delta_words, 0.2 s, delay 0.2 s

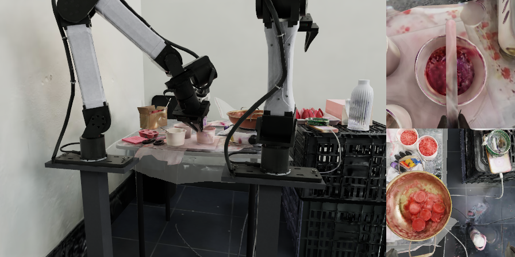R 286 -57 883, 10 89 45, 98 -2 -19, 92. L 17 187 873, 29 81 52, 88 -2 -47, 8. Camera 248, 0 21 98, 100 0 0

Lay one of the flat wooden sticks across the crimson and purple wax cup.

R right 0 tipaway 0 L left 5 down 21 near 1 tipnear 1 tipleft 4 close 6
